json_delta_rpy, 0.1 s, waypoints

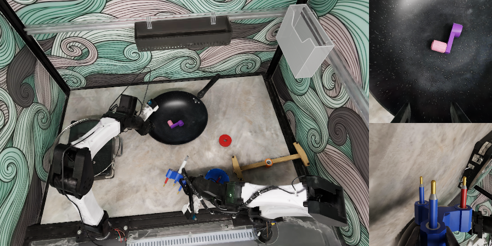R 135 -30 100, 50 61 -62, 1 71 70, 24. L 411 104 108, 36 -43 -83, -75 -66 2, 43. Camera -116 -31 968, 52 -2 -86, -9 -100 -3

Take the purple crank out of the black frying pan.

{"right": {"position": {"x": 1.0, "y": 0.6, "z": 0.1}, "rotation": {"roll": 0.1, "pitch": -0.2, "yaw": 0.1}, "grip": 0.00}, "left": {"position": {"x": 19.7, "y": -46.1, "z": -5.6}, "rotation": {"roll": -1.6, "pitch": -3.4, "yaw": -7.3}, "grip": 0.45}}
